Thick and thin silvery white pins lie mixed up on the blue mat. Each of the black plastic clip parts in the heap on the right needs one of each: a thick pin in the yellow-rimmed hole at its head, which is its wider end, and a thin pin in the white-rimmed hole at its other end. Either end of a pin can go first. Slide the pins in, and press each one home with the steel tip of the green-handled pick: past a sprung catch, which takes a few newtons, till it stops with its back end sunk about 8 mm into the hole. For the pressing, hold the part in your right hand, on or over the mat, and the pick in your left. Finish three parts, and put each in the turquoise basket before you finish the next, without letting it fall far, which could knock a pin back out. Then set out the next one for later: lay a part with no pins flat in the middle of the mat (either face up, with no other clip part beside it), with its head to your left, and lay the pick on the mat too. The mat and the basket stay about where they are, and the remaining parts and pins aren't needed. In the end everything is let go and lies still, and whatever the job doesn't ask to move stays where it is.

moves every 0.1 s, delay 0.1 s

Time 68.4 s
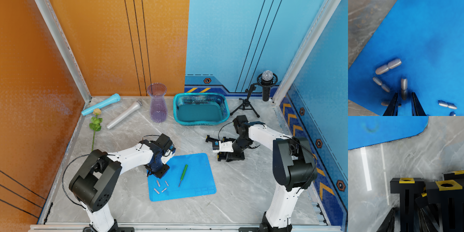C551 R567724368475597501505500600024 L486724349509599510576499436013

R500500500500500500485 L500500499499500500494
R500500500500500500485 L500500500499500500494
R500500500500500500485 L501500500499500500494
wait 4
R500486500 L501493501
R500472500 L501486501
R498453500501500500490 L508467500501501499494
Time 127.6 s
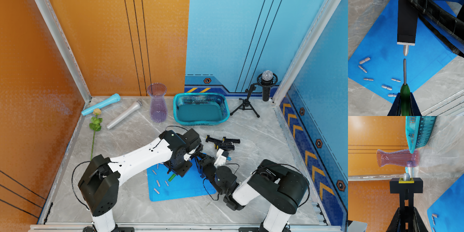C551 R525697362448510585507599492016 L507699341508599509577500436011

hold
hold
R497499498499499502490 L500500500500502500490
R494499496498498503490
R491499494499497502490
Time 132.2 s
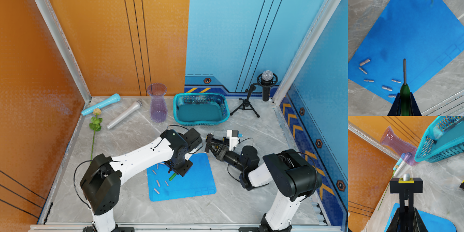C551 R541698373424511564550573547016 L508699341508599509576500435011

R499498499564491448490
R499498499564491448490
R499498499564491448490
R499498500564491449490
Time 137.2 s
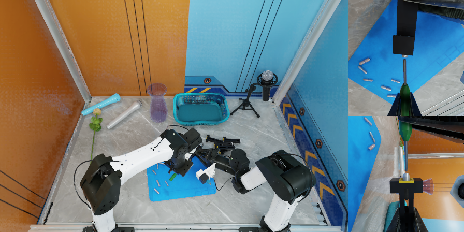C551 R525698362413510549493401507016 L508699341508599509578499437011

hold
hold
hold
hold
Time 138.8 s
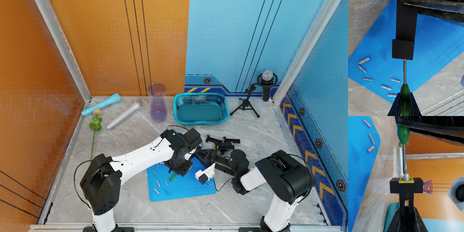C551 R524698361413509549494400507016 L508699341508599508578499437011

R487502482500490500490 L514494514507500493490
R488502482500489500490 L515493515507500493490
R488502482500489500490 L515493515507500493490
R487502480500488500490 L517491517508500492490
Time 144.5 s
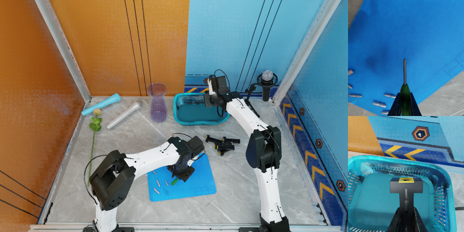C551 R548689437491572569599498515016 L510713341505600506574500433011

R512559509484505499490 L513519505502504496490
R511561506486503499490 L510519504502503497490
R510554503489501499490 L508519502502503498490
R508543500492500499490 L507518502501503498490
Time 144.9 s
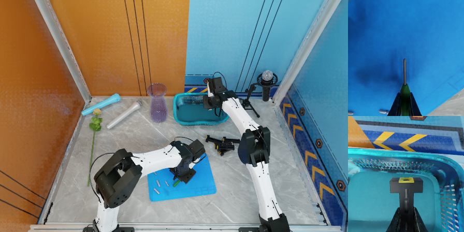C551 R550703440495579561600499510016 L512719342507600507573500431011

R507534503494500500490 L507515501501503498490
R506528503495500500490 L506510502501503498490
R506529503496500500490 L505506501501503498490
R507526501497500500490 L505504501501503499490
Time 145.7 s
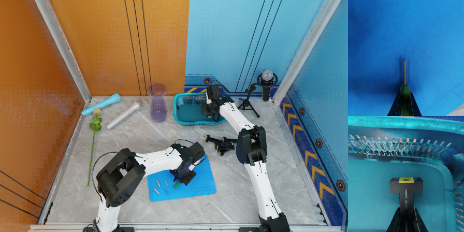C551 R550716440496582556600499509016 L513722342508599508572500431011

R506515502 L504504500
R507514501 L504504500
R506508502 L503503499
R506505503 L503501500
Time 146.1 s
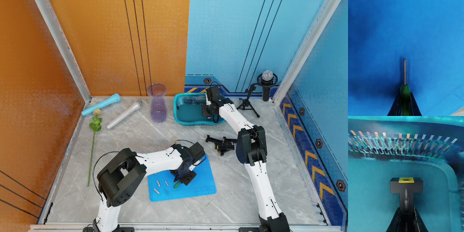C551 R550718440496582557600499509016 L513723342508599508571500430011

R506505502
R507505502
R507506501
R507506501
R507506501
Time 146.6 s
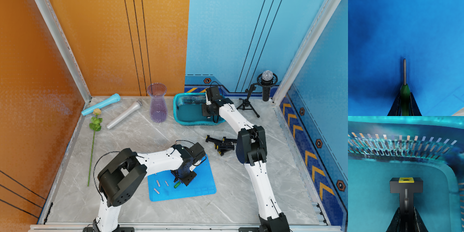C551 R550718441496582557600499509016 L514723342508599508570500429011

R507506501
R507505501
R507506501
R507506501
R507506501
R507505501
R507506501
R506506500
R504506500
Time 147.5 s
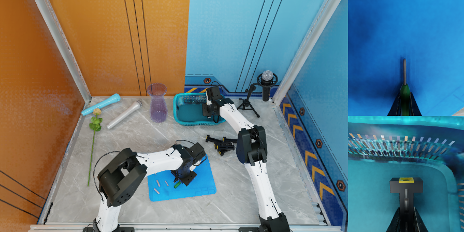C551 R551718441495582557600499509016 L514723342508599508570500429011

R503505500
R503505500
R503505500
R503505500
R503505500
R503505500
R503505500
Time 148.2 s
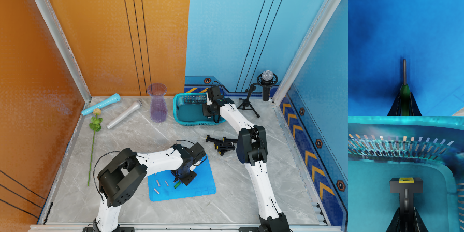C551 R551718441495582557600500509016 L514723342508599508570500429011

R502505500
R500505499
R499505499
R500505499
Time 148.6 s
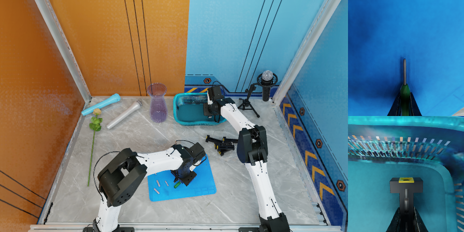C551 R552718441495582557600500509016 L514723342508599508570500429011

R499505499499500499515 L500500500500500500517
R500505499499500499515 L500500500500500500517
R499505499499500499513 L500500500500500500514
R500506499 L501500498
R500506499 L501499498
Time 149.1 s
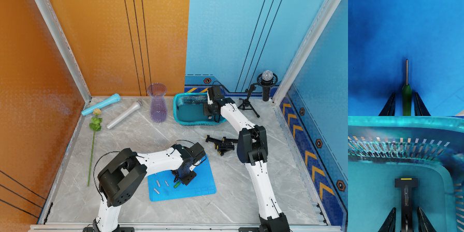C551 R552718441495582557600500509029 L513723343507599509570501429026

R500506498 L501500498
R500493497 L501486498
R500480497 L502472498
R500467493500499499500 L502467499499495499500
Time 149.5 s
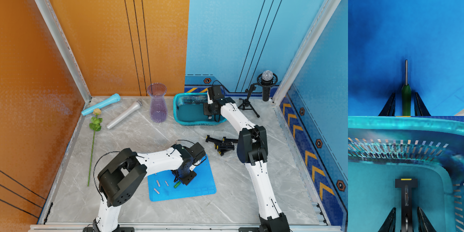C551 R552716441495582558600500509029 L514723343508599509570501429026

R501463488502499499500 L498467498499491499500
R503465480501500499500 L494470495499487500500
R504459474503495497500 L492470494499481500500
R503450473507489496500 L493469496500476500500
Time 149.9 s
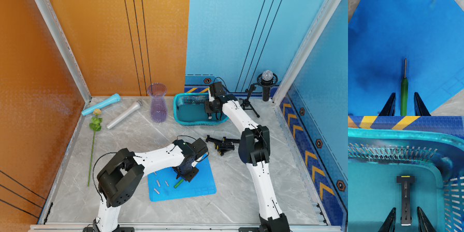C551 R553709438495582557600500509029 L516716343508599508575500434026

R503458470507483493500 L489472495501473500500
R502468471507478492500 L485477493501471500500
R503480472506476491500 L479482491502470501500
R505488470505474490500 L475487490502469501500
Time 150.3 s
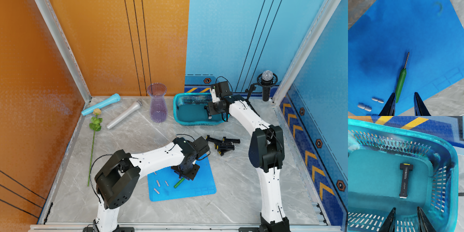C551 R554700428492581558597493523029 L515711342508599509588498452026

R505489469505474489500 L471492488502469502500
R504486469506473489500 L470494489501469503500
R502484469506472490500 L472494490502469502500
R502485468506472490500 L472494490502469502500
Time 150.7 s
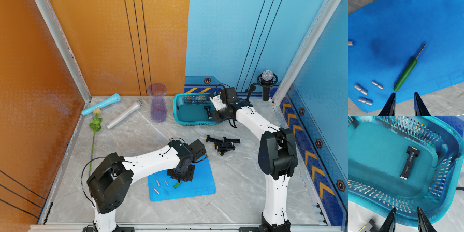C551 R557701417487582555588484545029 L510710338505599510597498477026

R503488467505472490500 L471494489503469502500
R503491465504472489500 L472494489503469502500
R502493464504472489500 L472494489503469503500
R503495463503472489500 L471495489502469503500
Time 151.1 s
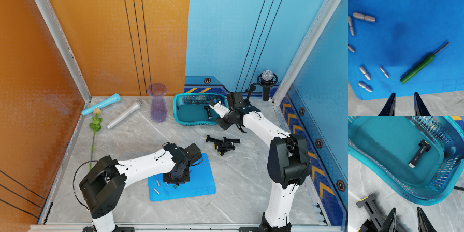C551 R560699407482583553572475565029 L504711335502599510600498505026

R503496462503472490500 L470495489502469503500
R504497462503472490500 L469496488502469503500
R504499459502472489500 L469495488502469503500
R504500458501472489500 L469496489502469503500
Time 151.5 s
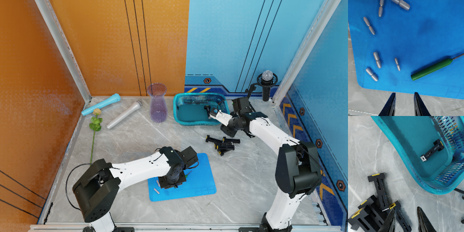C551 R562699397478584550551466579029 L499711332499599510595498531026

R503502457500472489500 L469496488502469504500
R504503456500472489500 L468497488502469504500
R504505457499473489500 L468497488502470504500
R504506460499475490500 L469497489501472504500
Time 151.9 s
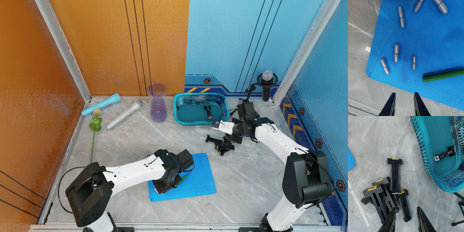C551 R564699387476586546525460588029 L493711329496600509583498556026

R502506467499479492500 L472496491501477504500
R501511475498485495500 L478496493501484505500
R500513481498490498500 L481496495501489505500
R499515485497494499500 L483496497501493505500
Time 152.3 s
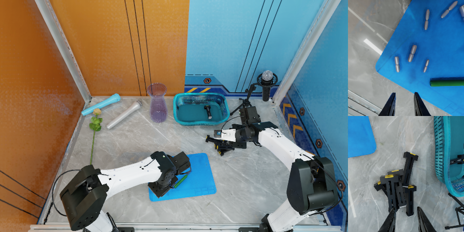C551 R565701380475587542506458591029 L490711326495600508572498570026

R499513487498496500500 L483496497501495505500
R498511490499497501500 L483496498501497505500
R498512490 L484496498501497505500
R498511490 L484497498501497505500
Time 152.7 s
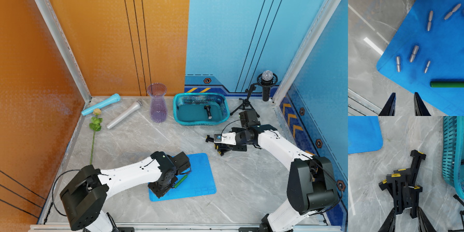C551 R566704378475588540503459591029 L490711326494600508570498572026

R498509491 L484496498501497505500
R498507492 L484496498501497505500
R497505492 L484496498501498505500
R498504492 L484496498501498505500
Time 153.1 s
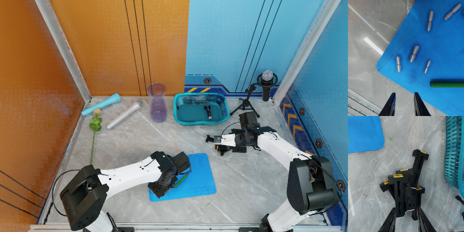C551 R566706378475588541503459591029 L490711326494600508570498572026

R498505491498498501500 L484496498501498505500
R498505490498498501500 L484496498501498505500
R498505490498498501500 L484496498501498505500
R498505490497498501500 L485497498501498504500
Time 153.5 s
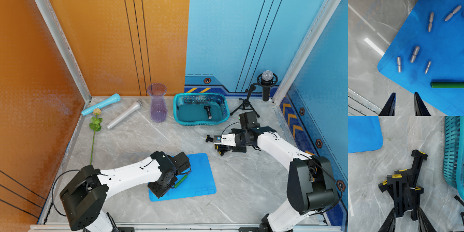C551 R566706378475587541503458591029 L489711326493599508569499572026

R498504490497498501500 L489498498500498503500
R498504490498498501500 L493500499
R498504490498498501500 L497500500
R498504490497498501500 L498500500
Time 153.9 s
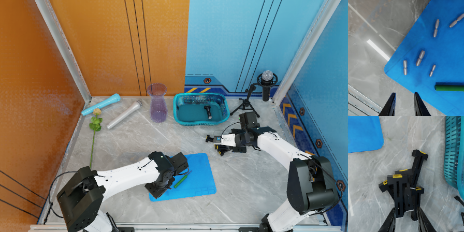C551 R566706378475587541503458591029 L486710326491599508569500573027

R498504490497498501500 L498500500
R498504490497499501500
R498504491497499501500
R498504491497499501500
R498504490497499501500
R498504490497499501500
R498504490497499501500
R498504491497499501500
R498504490497499501500
R498504491497499501500
R498504491497499501500
R498504491497499501500
R498504491
R498504491
R499503492
R499501494
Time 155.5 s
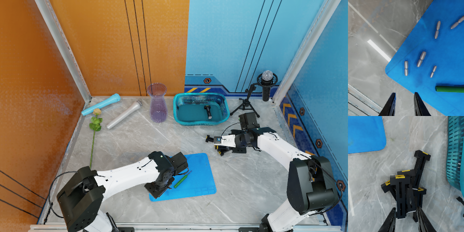C551 R566707377474588540502459591029 L486710326490599508568501573027

R499499497
R499498498
R499498499
R500502499499499500500 L500505501501500499500
R500505500497499501500 L501510502
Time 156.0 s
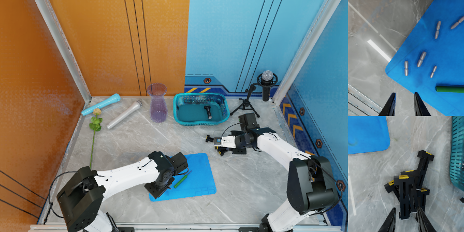C551 R566708376474589538502461592029 L486710325490599508568501573027

R500510501495499501500 L503514504502500497500
R501513503494499501500 L507515507504500495500
R501513505494499501500 L508515508504500495500
R501506506496499501500 L509510508504501495500
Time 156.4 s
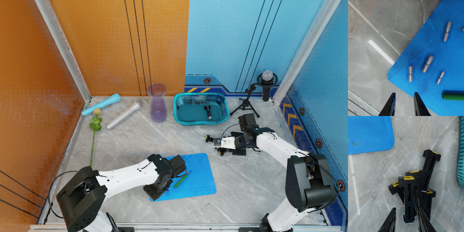C551 R566710375473590534502465594029 L484714325489599508568502574027

R500503506497499501495 L510507508504501495500
R500503506497499501495 L509507508503501496500
R500506506497499500500 L508509507503501496500
R501507505496500500500 L508510507503501496500
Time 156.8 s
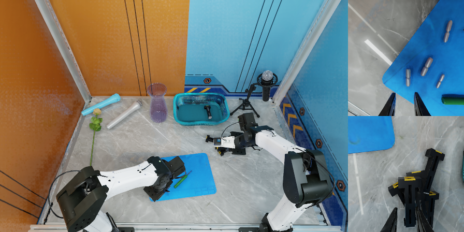C551 R566712376472591531503469595025 L485717326492599510567498574027

R501507505496500500500 L507511506502501497500
R501504505 L508508506502501497500
R501502505 L508506506502501497500
R500501504 L506505504
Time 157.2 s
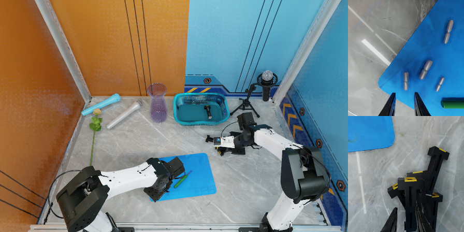C551 R566714376472592528503472596025 L485719326494599511567496574027

R500501504 L505504503
R500501504 L505503503
R500501503 L505503503
R500500503 L505503503
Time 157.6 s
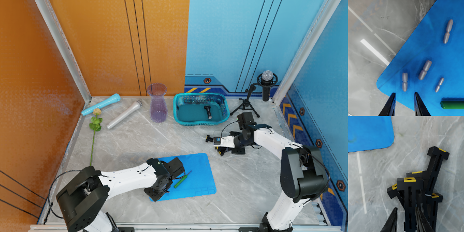C551 R566714377472592527503472596025 L485719326494599512567495574027

R500500503 L505503503
R500500503 L505503503
R500500503 L505503503
R500500503 L504503502
R500500502 L503502502
L502501501
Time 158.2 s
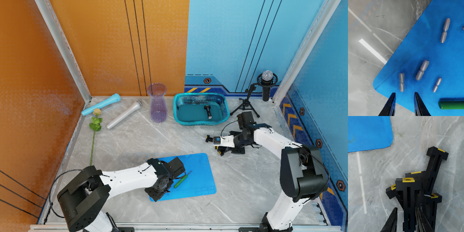C551 R566714377472592527503472596025 L486720327495599512567494574027

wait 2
R501503500
R501504501501499500500
R501507501
R500510501
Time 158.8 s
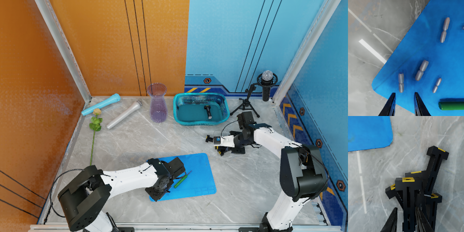C551 R566715378472592527502473596025 L486720327495599512568494573027

R500511501
R500513500
R500514499
R500513499
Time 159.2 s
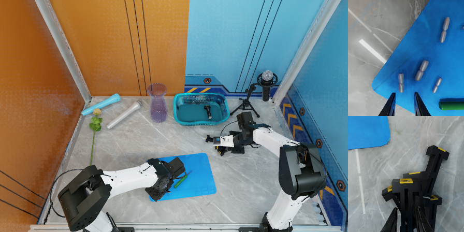C551 R566716379471592528502472596025 L486720327495599512568494573027

R500511498
R500508497
R500506496
R501506496
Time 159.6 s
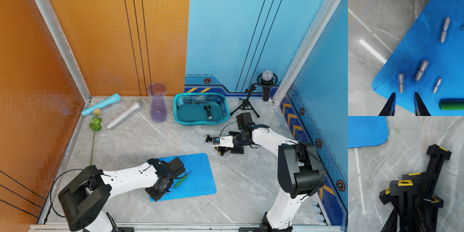C551 R566718379471592528502472596025 L486720327495599512568494573027

R501506495
R501506495
R500506495
R500506495
R500506495
R501506495
R501506495
R500505496
R501505496
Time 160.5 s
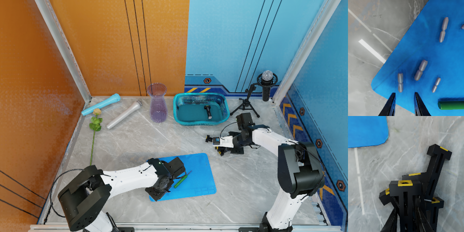C551 R566718379471592528502471596025 L487720327495599513568494573027

R501505496
R501505495
R501505496
R501505496
R501505496
R501505495
R501505496
R501505495
R501505495
R501505495
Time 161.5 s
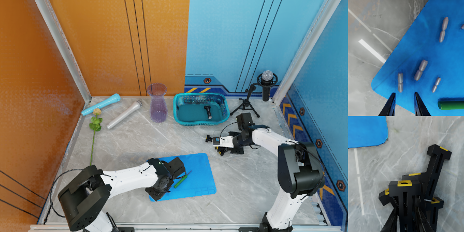C551 R566718380471591528502471596025 L487720327495599513568494573027

R501504495
R501503496
R501502498
R501501498
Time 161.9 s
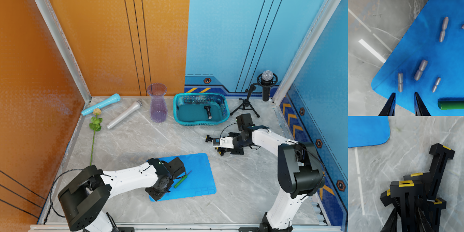C551 R566719379471592528502471596025 L487720327495599512568494573027

R501501498
R501501498
hold
R501501499
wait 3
L499502499499500501500
L498504499499500502500
L498506498498500503500
L497507498498500503500
L497507498498500503500
L497506498498500503500
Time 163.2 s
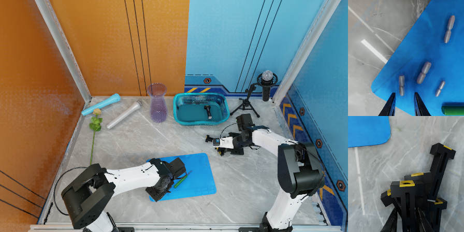C551 R566719379471592528502472596025 L486722327493599511568497573027

L497507498498500503500
L497507498498500503500
L496507497498500503500
L496507497498500503500
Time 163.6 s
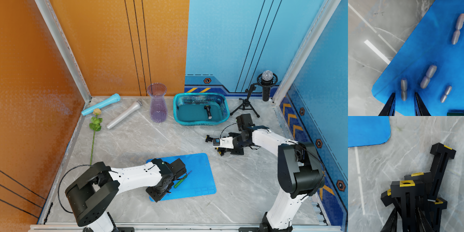C551 R566719379471592528502472596025 L486724327490599509568500573027

L500500500500500500500
hold
hold
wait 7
R499500500500500500475 L500500500500500500473
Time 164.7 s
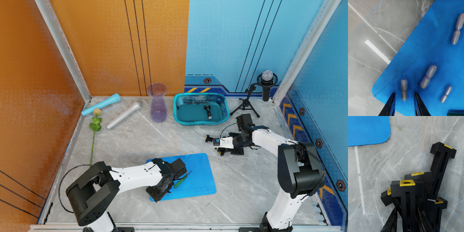C551 R566719379471592528502472596025 L486724327490599508568501573027

R499500500500500500475 L500500500500500500473
R500500500500500500484 L498500499500500501490
R500500500500500500484 L498500498499500501494
R500500500500500500484 L497500498499500501494
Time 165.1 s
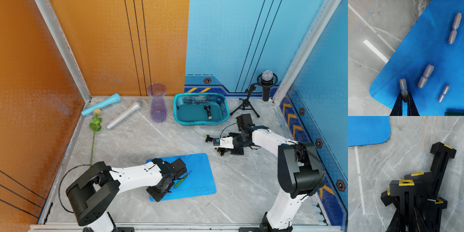C551 R566719379471592528502472596017 L486724327491599509568499573007

L497500498499500501494
L497500498
L497500498
L497500498
L497500498
R499490500498500499490 L497493498
R500480499496499499490 L497486498
R499472499489497498490 L497479498500508501494
R499469501484495497490 L499473500500516500494
R498472497479493496490 L501472501501523500494
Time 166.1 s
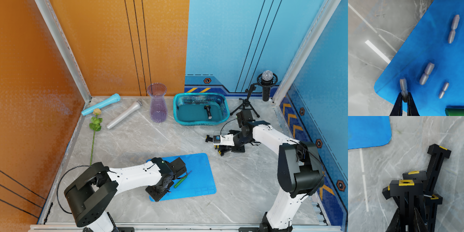C551 R566714380472593523501476597017 L486721327491599509570500571007

R498479486474492496490 L502473502501526501494
R496484478485492499490 L505477504500528502494
R493486475498491503490 L507479506501529502494
R490485477509491506490 L511482509501529501494
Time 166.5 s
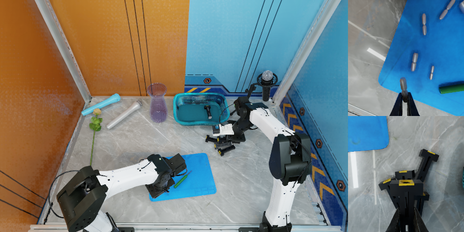C551 R566708382474596508494491599017 L487714328494599511584499554007

R484477487519490510490 L513484511501530501494
R478471501526490512490 L516485513501530501494
R475472506528489513490 L518487514501530501494
R473476508528489513490 L517490513500529502494
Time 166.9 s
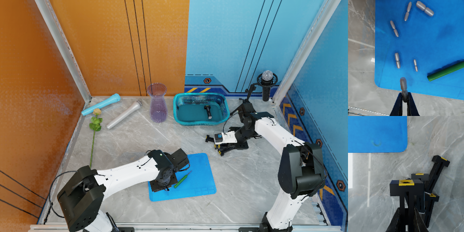C551 R565705374469594516488479597017 L492709331498599514596498528007

R472478508529488514490 L517490513500529502494
R472478508529488514490 L517489514501529501494
R471476508530488514490 L518489514501529501494
R471475510531489514490 L518489514501529500494
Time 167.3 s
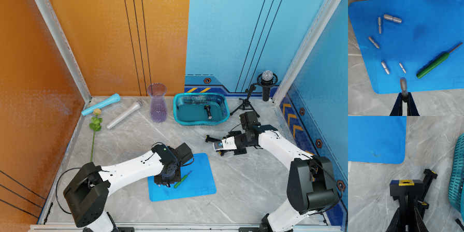C551 R560705372460587530483461591017 L496706334501599514600499505007

R470475509532489514490 L519489514500530500494
R470475509532489514490 L519489514500530500494
R469474509532488514490 L520489513501530501494
R469473509533488515490 L520490513501530500494
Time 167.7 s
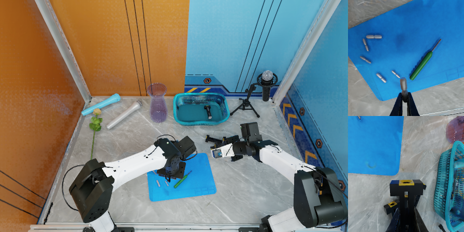C551 R555705371450575544480441578017 L501703338505599514598499478007

R470471509534488515490 L520490513501530500494
R470470507534488515490 L519490513501530500494
R470466508535488515490 L520489514501529500494
R470465507536488515490 L521492515500524500494
